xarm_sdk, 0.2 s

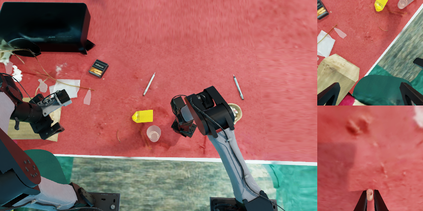R 326 -84 13, -2 -1 -100, -45 -89 2, 12. L 271 384 348, 16 -22 -96, -80 -60 1, 91. Camera 50 21 1105, 35 1 -94, 4 -100 0
right.set_servo_cartesian([326.4, -83.9, 13.2, 178.9, 0.8, -27.0])
right.set_gripper_position(112)
left.set_servo_cartesian([270.8, 384.4, 348.3, 179.6, -15.7, -52.9])
left.set_gripper_position(844)

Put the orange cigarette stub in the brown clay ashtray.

right.set_servo_cartesian([324.5, -84.9, 10.2, 178.3, 1.0, -27.0])
right.set_gripper_position(27)
left.set_servo_cartesian([270.7, 384.2, 348.3, 179.6, -15.8, -52.9])
left.set_gripper_position(850)
